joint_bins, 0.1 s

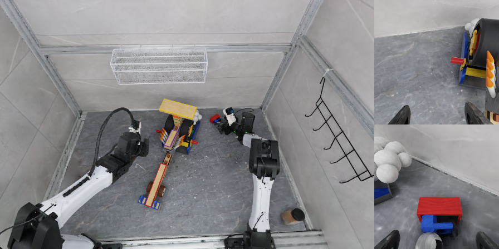R joints -8 142 95 19 -42 -18, 625 -278 39, 74 57 -37, 60 -80 -3, 80. L joints -29 85 60 -11 -18 -12, 406 141 194, 83 -11 -55, -13 -99 -1, 58. Camera -67 -30 912, 61 -4 -79, -5 -100 2

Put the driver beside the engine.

129 129 129 128 129 128 228 128 128 128 128 128 128 167
